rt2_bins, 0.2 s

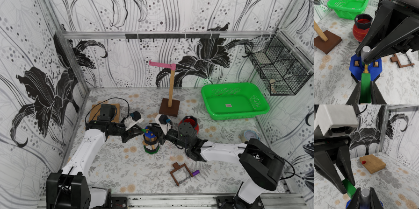R 289 95 223, 49 87 -8, 87 -50 0, 16. L 275 148 205, 24 -79 -56, -95 -30 2, 13. Camera -143 68 919, 63 0 -78, -1 -100 0

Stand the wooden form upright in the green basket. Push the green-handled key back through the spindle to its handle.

0 128 128 128 128 128 128 255 129 124 127 128 129 129 255
